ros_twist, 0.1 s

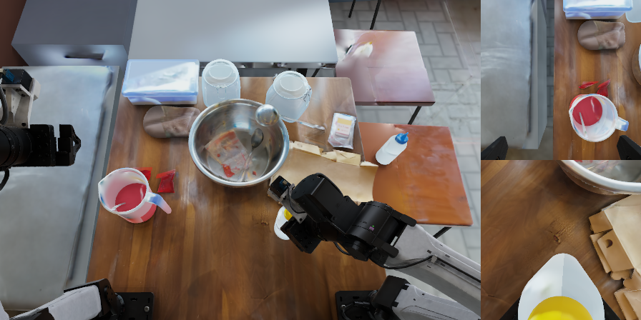R 173 -102 147, 28 33 -90, 73 -68 -2, 54. L 271 356 325, 48 0 -88, 0 -100 0, 95. Camera -2 24 861, 41 -2 -91, -1 -100 1

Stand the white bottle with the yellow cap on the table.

right_twist: {linear: {x: -0.021, y: 0.034, z: -0.048}, angular: {x: 0.00, y: 0.01, z: 0.11}}
right_gripper: {position: 0.013}
left_twist: {linear: {x: 0.000, y: 0.000, z: 0.000}, angular: {x: 0.00, y: 0.00, z: 0.00}}
left_gripper: {position: 0.095}
